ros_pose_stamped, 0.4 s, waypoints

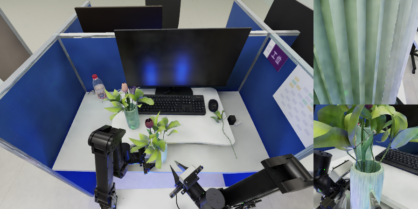R 103 7 199, 80 60 2, 60 -80 3, 23. L 205 74 54, 15 -98 -14, -99 -15 1, 72. Camera -114 72 854, 64 0 -77, -2 -100 -2
right_pose: {position: {x: 0.1032, y: 0.0066, z: 0.1989}, orientation: {x: -0.661, y: -0.230, z: -0.681, w: 0.216}}
right_gripper: {position: 0.0232}
left_pose: {position: {x: 0.2046, y: 0.0736, z: 0.0545}, orientation: {x: 0.575, y: -0.488, z: 0.496, w: 0.431}}
left_gripper: {position: 0.0721}

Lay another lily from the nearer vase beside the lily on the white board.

right_pose: {position: {x: 0.1004, y: 0.0105, z: 0.2046}, orientation: {x: -0.645, y: -0.226, z: -0.695, w: 0.223}}
right_gripper: {position: 0.0239}
left_gripper: {position: 0.0651}
